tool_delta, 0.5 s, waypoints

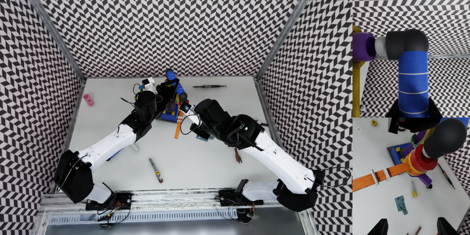R 99 619 348, -25 73 64, 54 -44 72, 59. L 13 589 490, 58 -1 81, 0 -100 -1, 30. Camera 943, 2 87 49, 100 -2 0

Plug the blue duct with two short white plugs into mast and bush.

R515496496499503493500 L500501500500500500470
